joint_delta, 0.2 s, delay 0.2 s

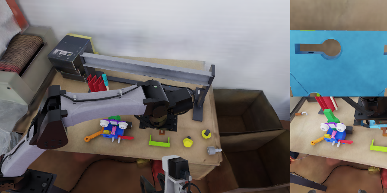R joints 105 84 67 -42 55 77, 38 -41 213, 70 51 -50, 37 -86 -35, 43. L joints -63 138 128 -70 -10 -65, 260 -39 64, 23 -6 -97, 4 -100 7, 80. Camera -49 -39 673, 57 10 -81, 17 -99 0

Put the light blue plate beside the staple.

R500500499500500500501 L503522482513466504486
